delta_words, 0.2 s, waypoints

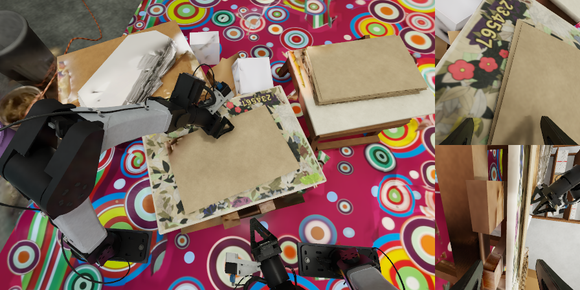R 93 604 -22, -33 28 90, -11 -96 26, 59. L 13 589 296, 68 71 19, 56 -33 -76, 73. Camera 614, -1 94 34, 100 2 0

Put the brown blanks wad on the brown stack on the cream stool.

R right 0 tipaway 0 close 1 L right 1 down 6 near 18 tipaway 2 cw 2 tipright 3 close 1
